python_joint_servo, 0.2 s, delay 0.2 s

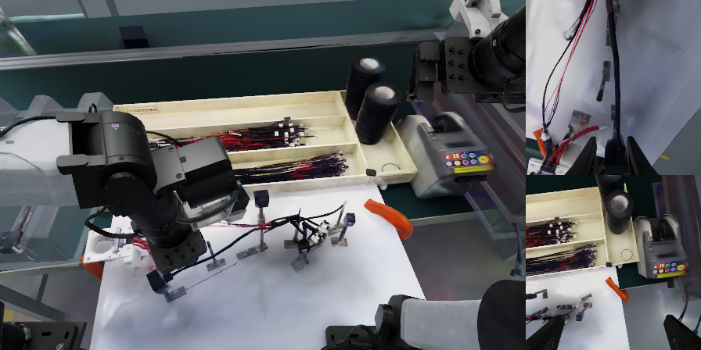R joints -13 76 98 -83 -5 -10, 275 -359 318, 49 -1 -87, -3 -100 0, 95. L joints -68 97 80 -69 0 -8, 121 15 131, 3 -5 -100, -87 -50 0, 29. Camera -69 -106 596, 59 0 -81, 0 -100 0
right.servo_j([-0.229, 1.323, 1.704, -1.446, -0.094, -0.182])
right.gripper.move(0.095)
left.servo_j([-1.189, 1.696, 1.392, -1.209, -0.007, -0.137])
left.gripper.move(0.029)

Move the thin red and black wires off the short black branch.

left.servo_j([-1.193, 1.703, 1.380, -1.195, -0.007, -0.139])
left.gripper.move(0.028)
